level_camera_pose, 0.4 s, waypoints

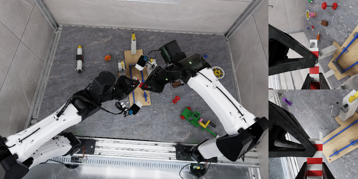R 56 608 240, -63 77 -4, 41 38 83, 25. L 18 605 246, 76 47 45, -42 88 -20, 13. Camera 829, 1 94 34, 100 -1 0
R514652310437577496541538583025 L504651312576547545458588480013

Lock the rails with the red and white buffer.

R514652310437577496542538583038 L504651312576547545458588480000
